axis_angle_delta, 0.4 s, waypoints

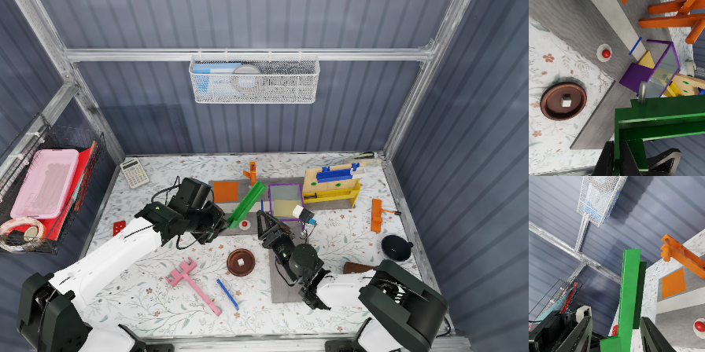R 308 -47 228, 88 47 10, 33 -43 -84, 41. L 304 68 195, 37 -46 -81, 57 -57 59, 3. Camera -113 -45 925, 63 0 -78, -2 -100 -1

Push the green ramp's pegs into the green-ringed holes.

right position: 0.0 0.1 0.0; rotation: 0.63 -0.66 0.41 0.1; gripper: 4.1
left position: 0.6 -1.3 2.2; rotation: -0.64 -0.70 -0.31 5.1; gripper: 0.0
